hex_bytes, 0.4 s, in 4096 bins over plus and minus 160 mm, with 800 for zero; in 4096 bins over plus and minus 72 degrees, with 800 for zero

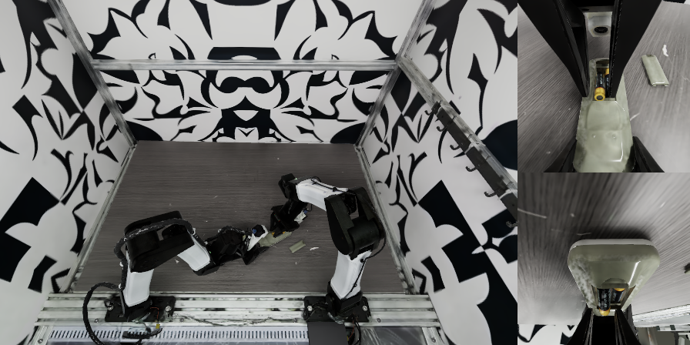R 71 832 384, -41 88 -25, 50 -1 -87, 20. L 25 859 352, 77 48 43, 48 0 -87, 50. Camera 871, 1 78 62, 100 -1 0

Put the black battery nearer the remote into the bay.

75B7FE8218058F5802CBE800800800800800800983
